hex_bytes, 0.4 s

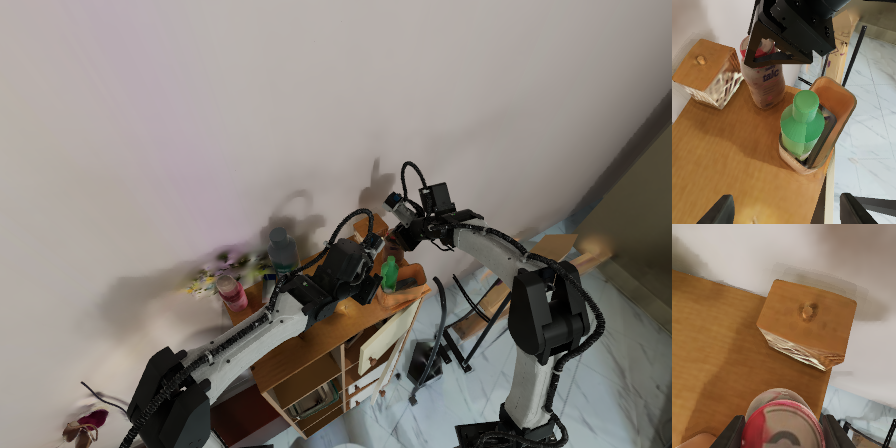R 142 725 552, -52 73 45, 66 0 75, 44. L 57 667 392, 50 64 59, 77 -1 -64, 59. Camera 866, -2 78 63, 100 3 0

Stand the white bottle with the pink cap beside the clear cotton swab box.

7D480982F8128037F1FFF82F8528727D8821836627
